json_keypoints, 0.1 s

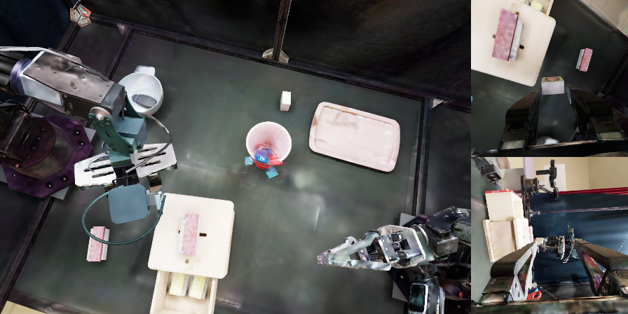R -73 -185 225, -50 87 -1, 0 1 100, 58. L -52 156 177, -35 -5 -94, -53 83 15, 36. Camera -116 -45 723, 32 9 -94, 27 -96 0
{"right": {"points": [-13.0, -289.0, 226.4, -72.6, -185.2, 186.1, -72.5, -184.3, 264.4]}, "left": {"points": [-9.9, 161.8, 289.2, -66.6, 179.0, 181.2, -37.0, 132.8, 172.6]}}

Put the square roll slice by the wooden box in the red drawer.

{"right": {"points": [-13.0, -289.0, 226.5, -72.7, -185.4, 186.5, -72.5, -184.4, 264.2]}, "left": {"points": [-64.8, 101.8, 297.6, -119.7, 128.0, 191.8, -101.9, 88.2, 182.1]}}
